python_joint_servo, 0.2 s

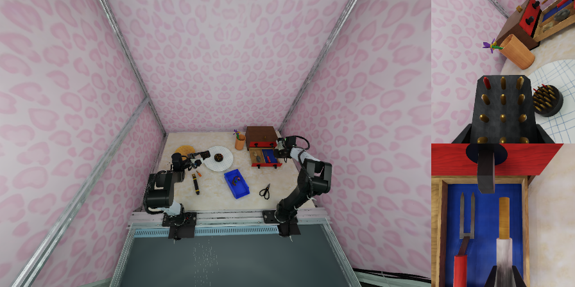R joints -15 98 66 -27 -7 -12, 409 -396 89, 50 -2 -87, -4 -100 0, 12. L joints 1 88 28 49 57 56, 353 171 174, 56 -82 -12, -61 -31 -72, 48. Camera -134 87 887, 64 -1 -77, -2 -100 -1
right.servo_j([-0.266, 1.718, 1.145, -0.471, -0.114, -0.203])
right.gripper.move(0.012)
left.servo_j([0.023, 1.539, 0.487, 0.863, 0.993, 0.980])
left.gripper.move(0.048)

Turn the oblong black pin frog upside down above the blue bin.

right.servo_j([-0.254, 1.777, 1.093, -0.408, -0.091, -0.200])
right.gripper.move(0.000)
left.servo_j([0.023, 1.539, 0.487, 0.863, 0.992, 0.980])
left.gripper.move(0.036)
